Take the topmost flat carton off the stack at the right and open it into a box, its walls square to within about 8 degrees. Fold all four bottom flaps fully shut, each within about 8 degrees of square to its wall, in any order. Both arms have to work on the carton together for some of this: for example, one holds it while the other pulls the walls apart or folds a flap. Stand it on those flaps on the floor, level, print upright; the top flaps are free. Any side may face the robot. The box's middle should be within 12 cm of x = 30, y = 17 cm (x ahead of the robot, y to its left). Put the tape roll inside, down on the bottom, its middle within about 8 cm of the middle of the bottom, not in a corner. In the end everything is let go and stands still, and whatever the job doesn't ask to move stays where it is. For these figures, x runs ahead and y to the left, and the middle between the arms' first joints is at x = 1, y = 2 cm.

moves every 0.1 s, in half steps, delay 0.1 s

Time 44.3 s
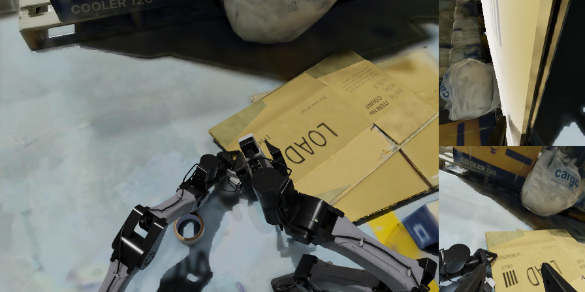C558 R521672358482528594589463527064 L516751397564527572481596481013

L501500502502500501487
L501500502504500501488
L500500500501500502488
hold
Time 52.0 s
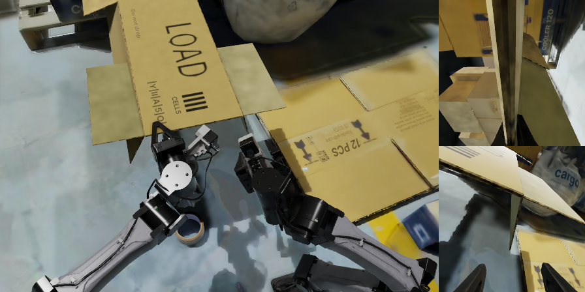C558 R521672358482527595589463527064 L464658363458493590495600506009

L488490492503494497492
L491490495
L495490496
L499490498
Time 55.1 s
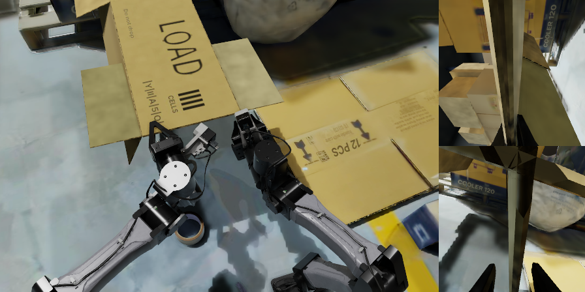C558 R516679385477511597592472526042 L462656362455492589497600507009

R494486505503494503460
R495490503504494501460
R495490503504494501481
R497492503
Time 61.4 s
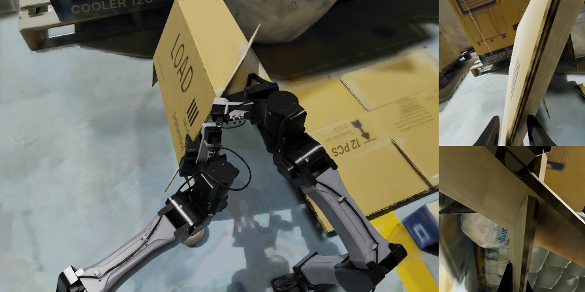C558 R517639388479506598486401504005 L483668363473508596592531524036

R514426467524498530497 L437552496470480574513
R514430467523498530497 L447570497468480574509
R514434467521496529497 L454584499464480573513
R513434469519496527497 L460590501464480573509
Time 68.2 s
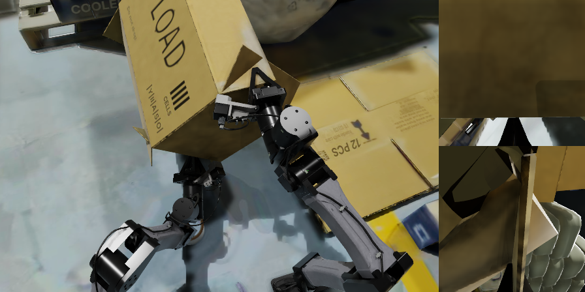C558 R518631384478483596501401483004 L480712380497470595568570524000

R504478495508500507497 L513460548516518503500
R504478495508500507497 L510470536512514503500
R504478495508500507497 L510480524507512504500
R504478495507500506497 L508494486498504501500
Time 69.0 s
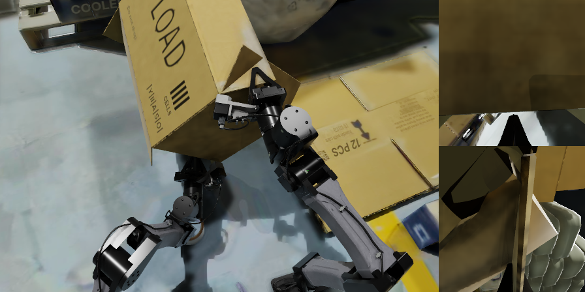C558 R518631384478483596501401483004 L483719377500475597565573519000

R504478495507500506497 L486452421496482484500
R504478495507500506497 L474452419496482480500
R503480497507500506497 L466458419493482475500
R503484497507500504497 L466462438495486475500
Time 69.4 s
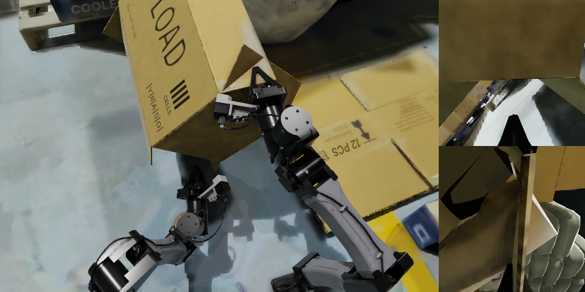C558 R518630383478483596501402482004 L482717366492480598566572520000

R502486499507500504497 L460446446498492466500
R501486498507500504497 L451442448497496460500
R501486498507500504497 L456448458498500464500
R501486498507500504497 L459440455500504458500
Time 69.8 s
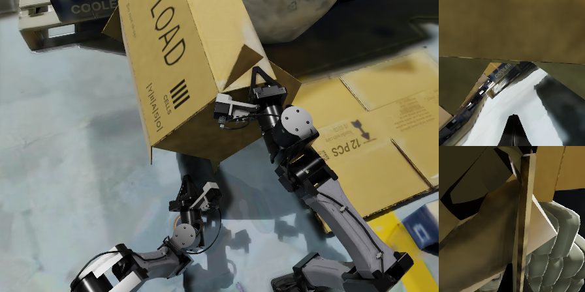C558 R518630383478482596501402482004 L476712357485484598574564522000

R502486499507500504497 L457446454497506455500
R502486499507500504497 L462460458494506463500
R501486496507500504497 L461452455496506457500
R502486499507500506497 L458458452496506457500
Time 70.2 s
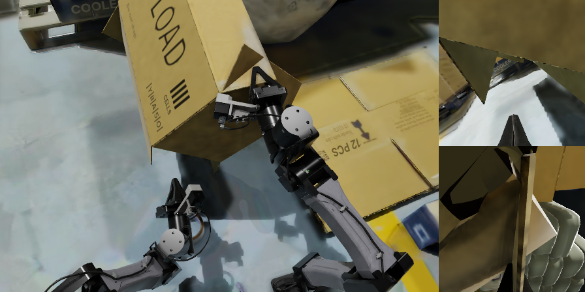C558 R518630383478482596501402482004 L469703350483487598585549521000

R503486497507500504497 L464472458494506465500
R502486499507500504497 L458466458495506461500
R503486497507500506497 L454466457492508456500
R503486503505496506497 L447466455491510452500
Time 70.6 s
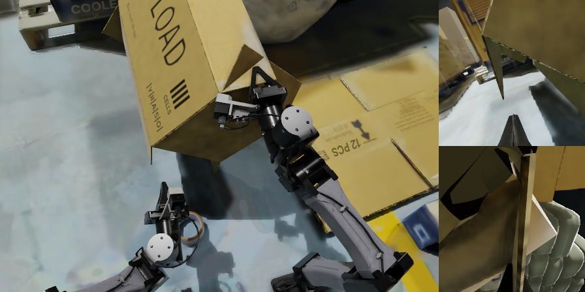C558 R518630383478482596501402482004 L463696343482491598593532520000

R503486509505492506497 L444462458491510445500
R503488518505486506497 L448474466489510447500
R498490522503480505497 L452486473486512448500
R488492526503472505497 L449486481486512448500
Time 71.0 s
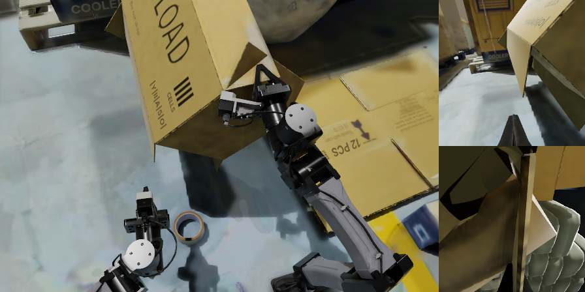C558 R521630386478482596502402482004 L454688336483497598598506517000

R479492527501464502497 L450476485489512447500
R475488528501458504497 L452466486490512443500
R474480526503456505497 L456460485492514441500
R473474521503454505497 L458462486492514441500
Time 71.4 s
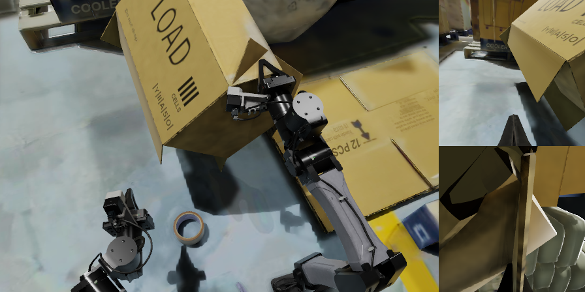C558 R522633393469485594503401485004 L444685334485505599597482516000

R473472519505452506497 L462466487492516441500
R473472519505450506497 L469466487493516439500
R475476522503450505497 L473464486493516439500
R475476522503448505497 L477462485493516438500
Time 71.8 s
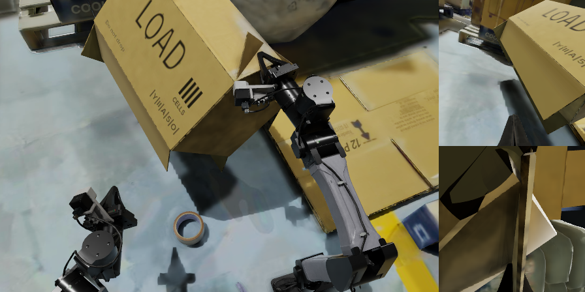C558 R522634399452487587506401488004 L436680333489511599589458515000

R475474520505450504497 L479460486495516438500
R476474518505450504497 L484460485495516438500
R475476515505450504497 L488458484496516436500
R476482516501452502497 L492454485498516437500
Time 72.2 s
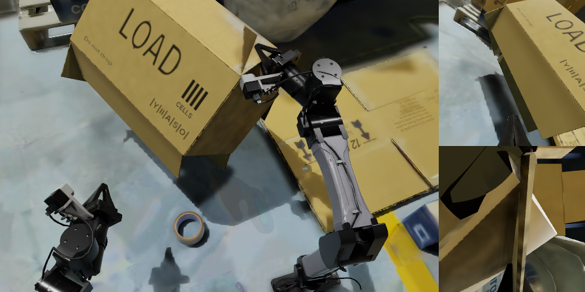C558 R520633405435486574509401490004 L430677334494516598575436515000

R480492517498454501497 L494454484498516437500
R482502520494456498497 L498454485500516437500
R484514525490458499497 L502452486500516437500
R488524528484462497497 L506452487500516437500
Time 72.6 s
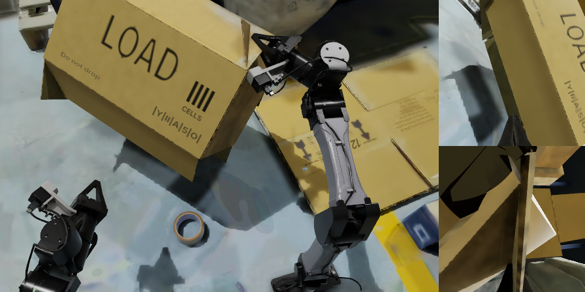C558 R518629408419482556512402486004 L427674334501520598555418516000

R488534532480466496497 L505450489500516437500
R492540535476470497497 L507454492500516437500
R495544538471476498497 L507458492499514441500
R498548541469486499497 L512462489501514454500
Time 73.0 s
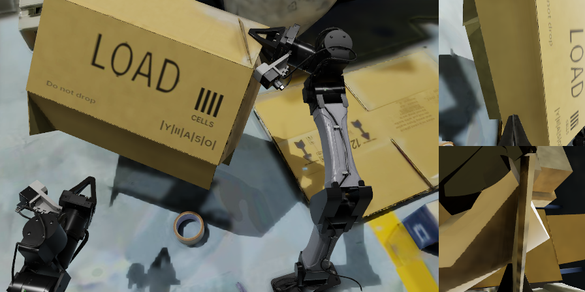C558 R515626408408482535512403481004 L424671335510520598528405516000

R503550547465492500497 L512458489502514457500
R503552553460494501497 L507456490502512457500
R505552560460498501497 L503454490502510459500
R505556566456500502497 L506456487505510470500
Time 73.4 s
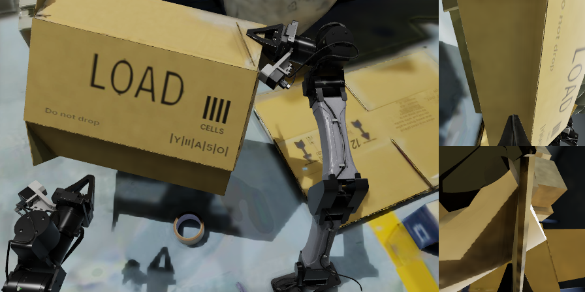C558 R514626406405483525512403478004 L424670336515520597512402518000

R506560571451502502497 L510462486506510481500
R506560573451506504497 L510466486506508487500
R508560573449510504497 L506466485507506492500
R508558573448514506497 L504464487508506494500
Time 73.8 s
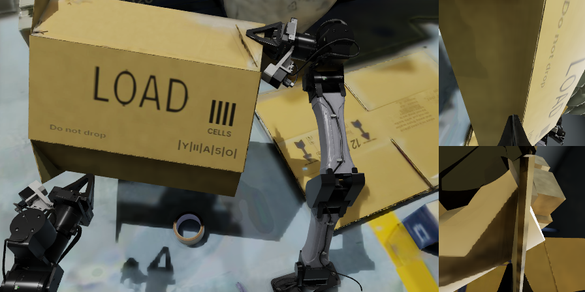C558 R514626405403485517511403476004 L424669336518519596504402519000

R509554574448516506497 L504464487508504494500
R510556578446518507497 L503470488507504496500
R510556580446520507497 L503480488505502497500
R508556578446520507497 L501488490
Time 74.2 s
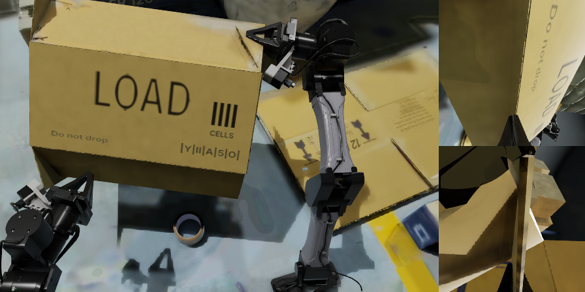C558 R514626405402486516510404476004 L425666335520517596502401517000

R507550569448518507497 L498490491
R506538558454518507497 L497492495
R505532545458516506497
R504530537463512504497
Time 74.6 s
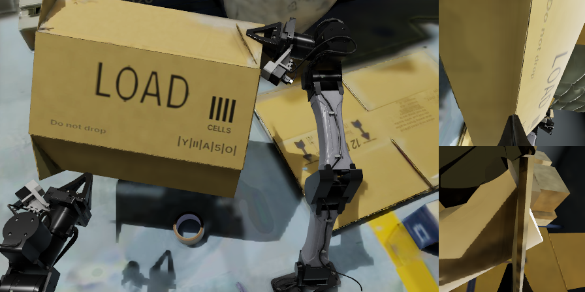C558 R515629411403485521511402483004 L425664334521515597502401515000

R502530528466508502497
R501530517471502500497
R500526508477498500497
R498522501484496497497
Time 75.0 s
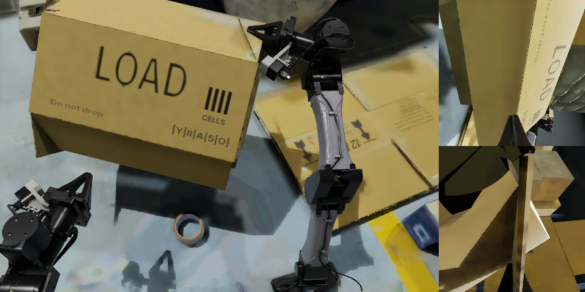C558 R515631415405485528513401491004 L425664334521515597501401515000

R497514497488494497497
R497504491496494499497
R497498489
R498494487505494497497
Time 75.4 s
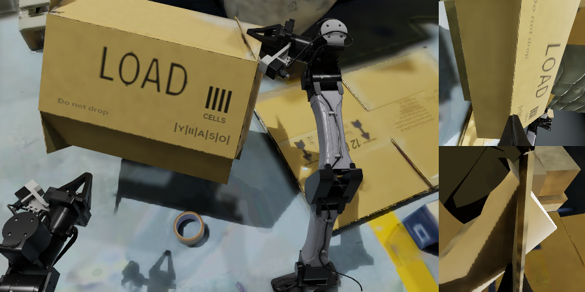C558 R516634417405488530513401500004 L425664334521515597501401515000

R498494487507496498497
R498494487507496498497
R498494487507496498497
R497494489507496498497
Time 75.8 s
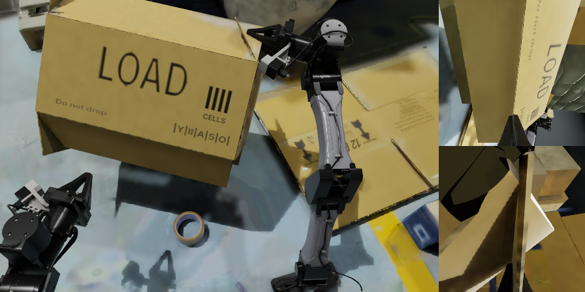C558 R515634416405488529513401501004 L425664334521515597501401515000

R497494489507496498497
R498492491506498500497
R500492494506500500497
R499492496
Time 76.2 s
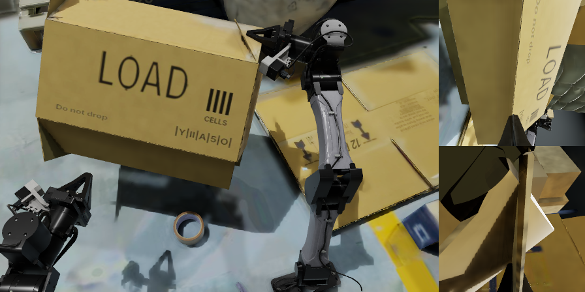C558 R515634415404488527512401500004 L425664334521515597501401515000

R499494498
R501494498
R501496498
R501496498
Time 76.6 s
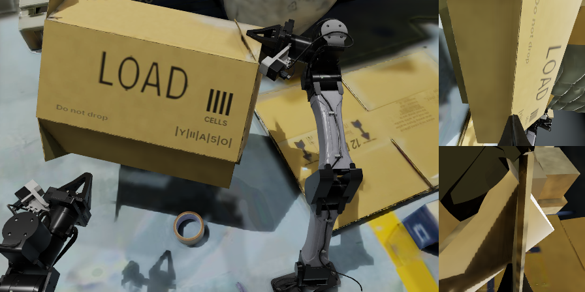C558 R515634415404488527512401498004 L425664334521515597501401515000

R501496498
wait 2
L495530509500498500500
L489558517500494500500
R501496498 L482584524500492500500
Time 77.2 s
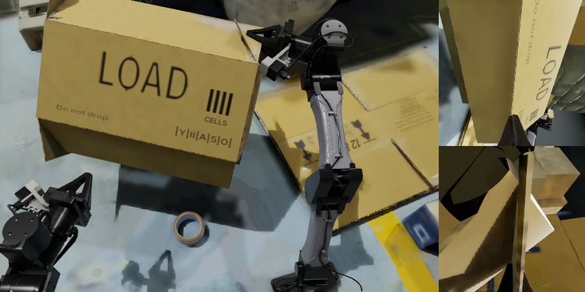C558 R515634415404488527512401498004 L425667335521516597501401516000

R499494498 L484562518504494501500
R501494498 L482544520513492500500
R501494498 L479536521516490501500
R501494498 L478556525515490500500
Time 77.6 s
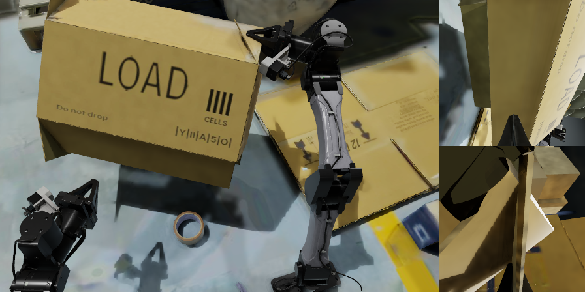C558 R515634416404488527512401499004 L423681338518522596501402522000

R501494498 L480538519515490500500
R501494498 L479538523516490501500
R501494498 L477544529515488500500
R501494498 L472564531513488500500
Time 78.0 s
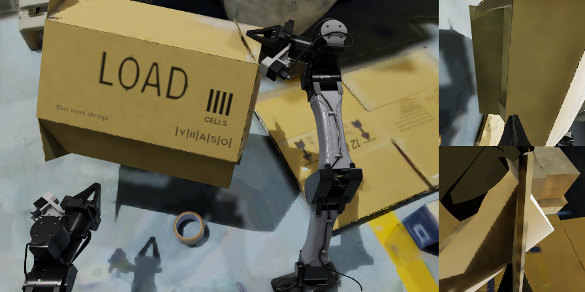C558 R515634415405488527512401498004 L420692340515520597501402520000

R501496498 L478548525511490499500
L468538524515490500500
L460530528519490499500
L454542530516492501500
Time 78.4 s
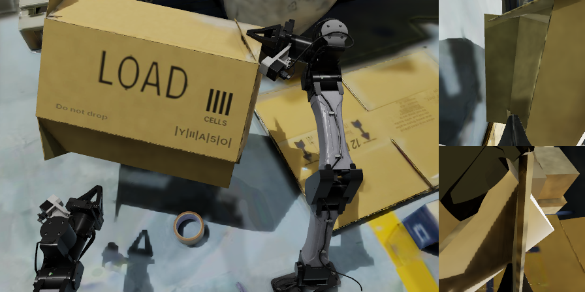C558 R515633415405488527512401498004 L416703344510521597500402521000

L447540530515498500500
L443522531519502499500
L441512530523506500500
L444508527522510502500
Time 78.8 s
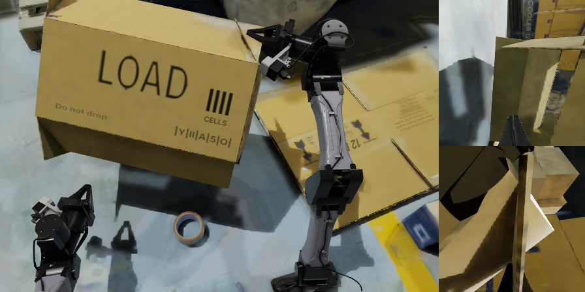C558 R515633415405487527512401498004 L404713350503520598497402520000

L446504526522514504500
L445496525522514504500
L464482523521514506500
L462470528523516507500
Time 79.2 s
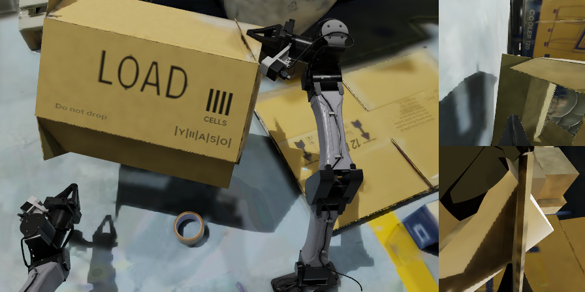C558 R515633415405487528512401498004 L391720353503518598494402518000

L457468533525516507500
L439480536523514507500
L459486525519514508500
L469474535521518506500
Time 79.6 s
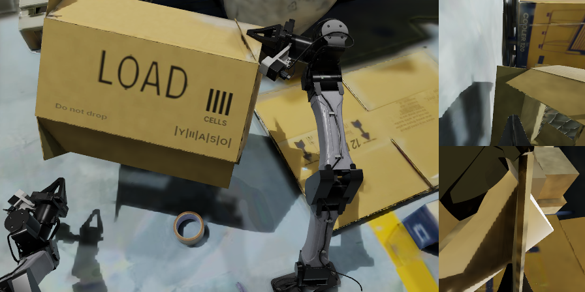C558 R515633415405487528512401498004 L380720358505512599495401513000

L471464548524522505500
L466464552524520503500
L475462557523522499500
L488454561524526497500
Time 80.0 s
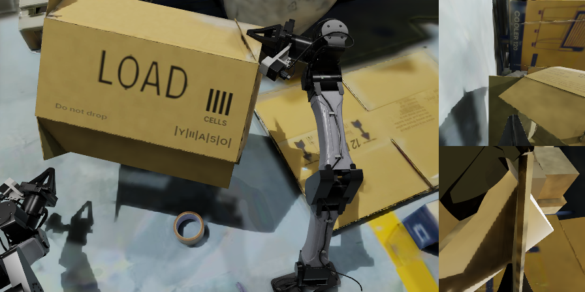C558 R515633415405487528512401498004 L372718366512504599497400505000

L494446571526530495500
L501460546520522496500
L507470546518522495500
L511472553516522494500
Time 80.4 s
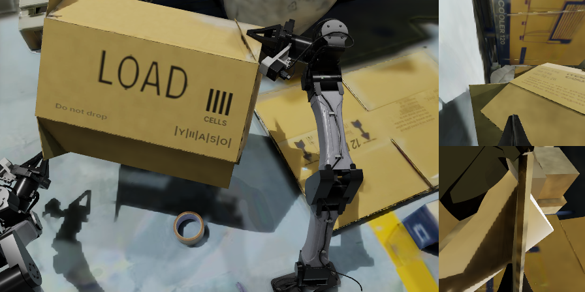C558 R515633415405488528512401498004 L368710377523493597495400494000

L508466571518522495500
L520476579512518495500
L534488581507514496500
L544500578502512494500
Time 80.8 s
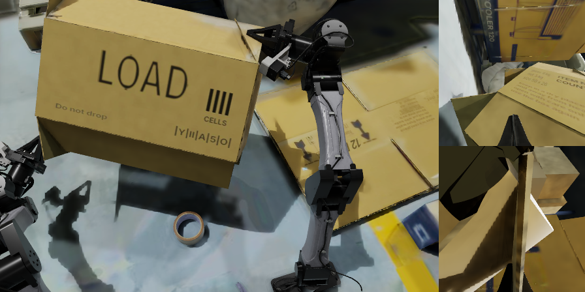C558 R515633415405488528512401498004 L366704387528484595495401485000

L550516577496508493500
L548526579492504491500
L558534559490500491500
L568538539490498491500
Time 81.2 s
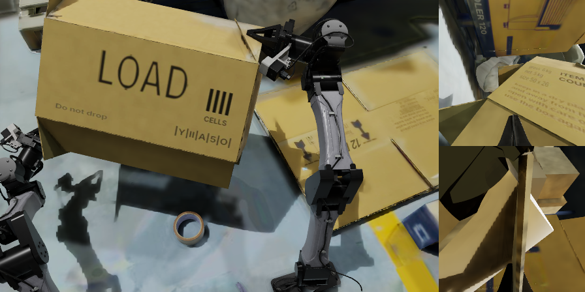C558 R515633415405488528512401498004 L373701397534481592495402482000

L578538517490496493500
L583540502491494495500
L586524492494494498500
L588490484504494501500
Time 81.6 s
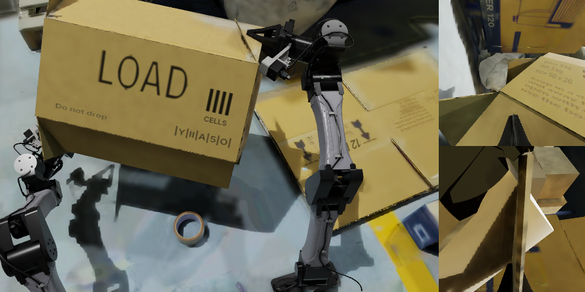C558 R515633415405488528512401498004 L385710401535486593490401489000

L584464483509494505500
L580458482513494506500
L573458486513494506500
L569462487513496504500
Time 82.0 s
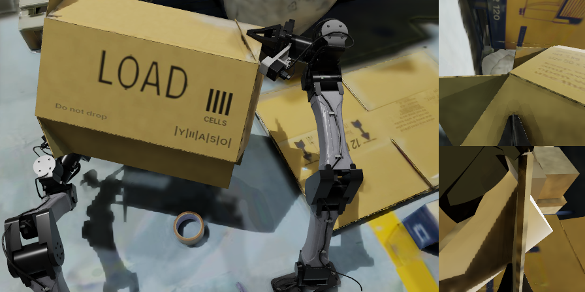C558 R515633415405488528512401498004 L397711400534489593490401492000

L566464488512496503500
L567464486512498503500
L569462487512498503500
L569460487512498503500
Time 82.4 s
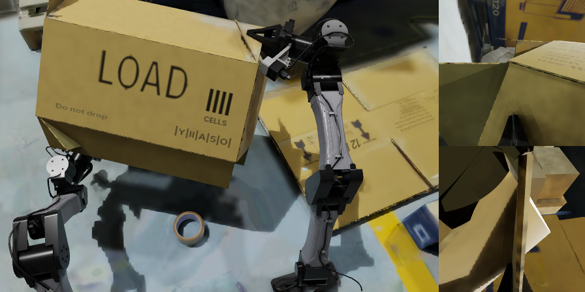C558 R515633415405488528512401498004 L406711400533489594490401491000

L567462484512498503500
L567464484511498505500
L548466485511498505500
L529468486510496503500
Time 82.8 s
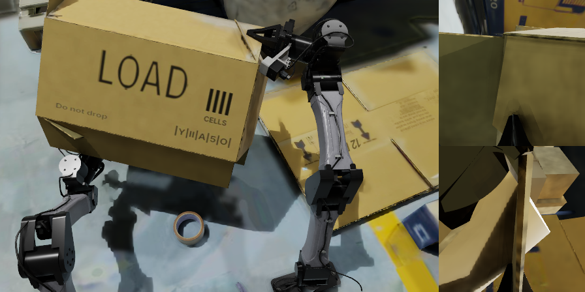C558 R515633415405487528512401498004 L415709400534488593491401491000

L529492471510496503500
L539514453508496502500
L549520448510498503500
L550514438512500503500
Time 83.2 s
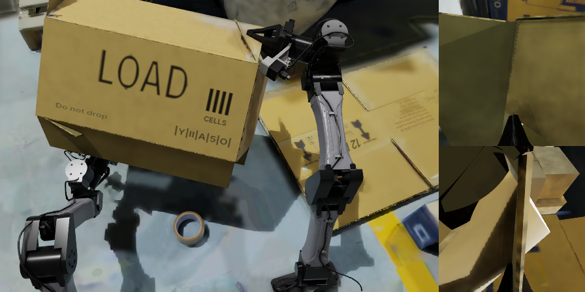C558 R515633415405487528512401498004 L419714396533491594491401493000

L545500432515498505500
L534490435515496505500
L524468426511494505500
L514450417508494507500
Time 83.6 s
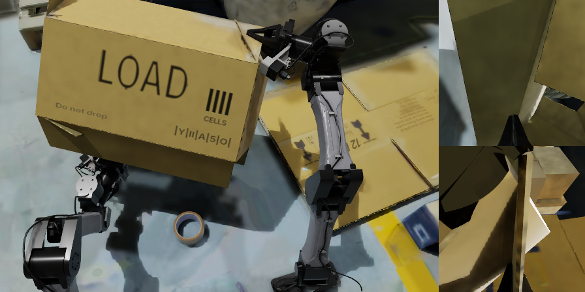C558 R515633415405487528512401498004 L424724388533495594492400497000

L509442407504494507500
L507448406500494508500
L506472408489494509500
L505496406481494509500
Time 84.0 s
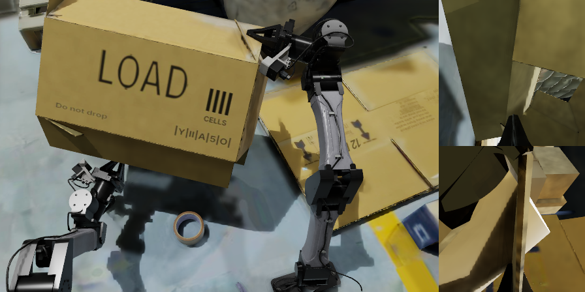C558 R515633415405487528512401498004 L424715374531494595495400495000

L506510431481494507500
L506514431479494508500
L505518426475494507500
L502516409472494509500
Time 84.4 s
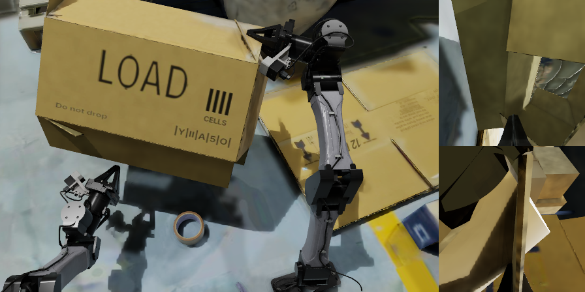C558 R515633415405487528512401498004 L424711362528501596498400501000

L502486415481494507500
L503472428484494506500
L505454456489492503500
L506438479496492501500
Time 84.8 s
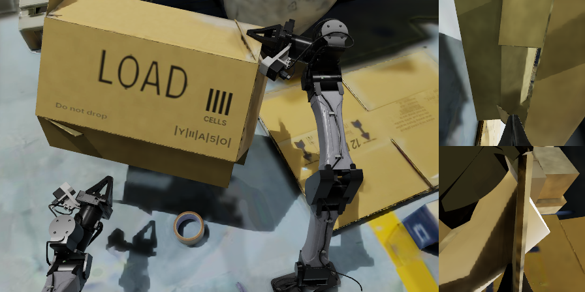C558 R515633415405487528512401498004 L423701349524504597499400504000

L509432513501494498500
L510432530505494497500
L514458550
L518486566
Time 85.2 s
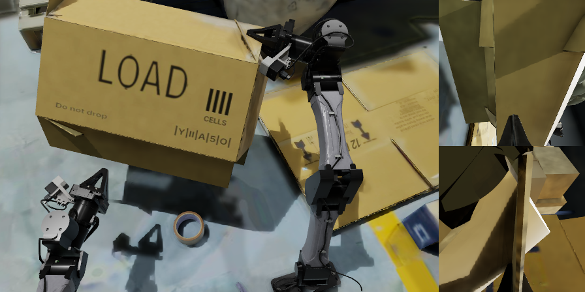C558 R515633415405487528512401498004 L424689351522500597500400500000

L521504577
L520504579
L518492551
L517486547505498497500
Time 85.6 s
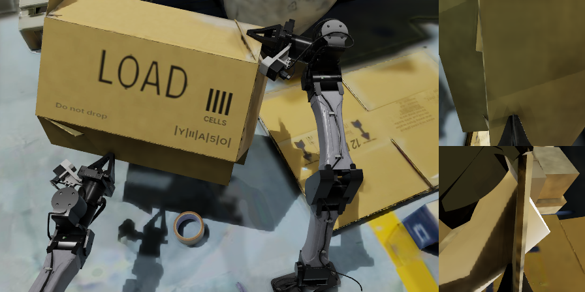C558 R515633415405487528512401498004 L426690363522505597500400505000

L518480545507500498500
L520480552507500496500
L516482536507500496500
L517482528509500497500
